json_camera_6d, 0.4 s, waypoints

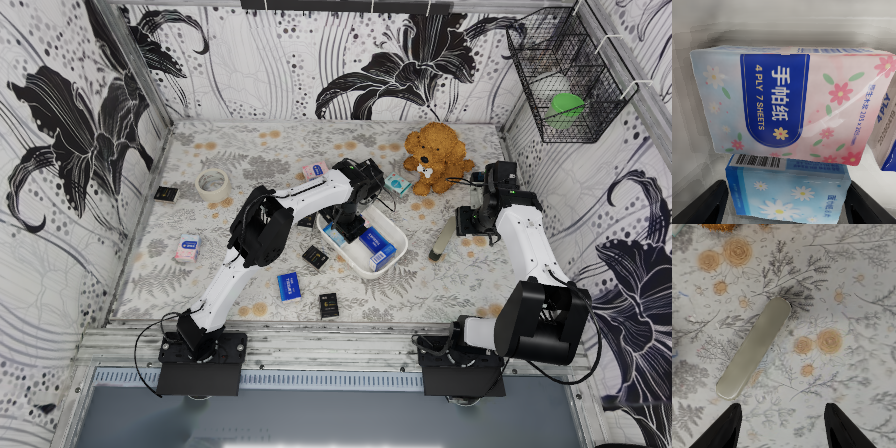R 337 6 930, 5 17 98, 100 0 -5, 57. L 11 17 1040, -10 46 88, 67 69 -28, 79. Camera 940, 1 -50 -86
{"right": {"position": [0.337, 0.006, 0.930], "rotation": [0.006, -0.985, 0.172, 0.999, -0.002, -0.046], "gripper": 0.057}, "left": {"position": [0.011, 0.017, 1.040], "rotation": [0.736, -0.562, 0.377, 0.669, 0.688, -0.280], "gripper": 0.079}}

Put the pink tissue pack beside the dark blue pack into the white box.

{"right": {"position": [0.337, 0.006, 0.930], "rotation": [0.005, -0.985, 0.173, 0.999, -0.002, -0.045], "gripper": 0.057}, "left": {"position": [0.001, -0.024, 0.968], "rotation": [0.731, -0.572, 0.372, 0.676, 0.680, -0.283], "gripper": 0.079}}
